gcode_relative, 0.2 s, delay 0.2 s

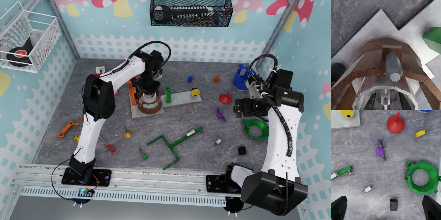R 238 -336 229, 49 7 -87, 14 -99 0, 93. L 401 68 87, 8 -4 -100, -44 -90 1, 26. Camera -198 -32 845, 56 2 -83, 5 -100 1

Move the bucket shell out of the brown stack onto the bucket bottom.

T2 G91 G1 X0.1 Y-0.2 Z0.5 A0.0 B0.0 C0.0 S26.2
